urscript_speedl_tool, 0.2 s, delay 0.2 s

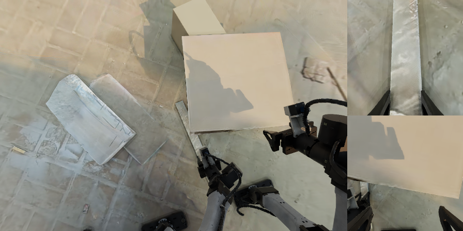R 375 584 48, -14 88 45, 96 0 28, 93. L 173 876 -61, -23 79 57, 93 -1 38, 40. Camera 890, 4 99 16, 100 -4 0

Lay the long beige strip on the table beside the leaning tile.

speedl(in_tool([0.012, 0.028, 0.010, 0.04, 0.09, 0.09]), a=5) # right
rq_move(0) # right
speedl(in_tool([0.000, 0.003, -0.001, -0.03, 0.02, -0.02]), a=5) # left
rq_move(79) # left
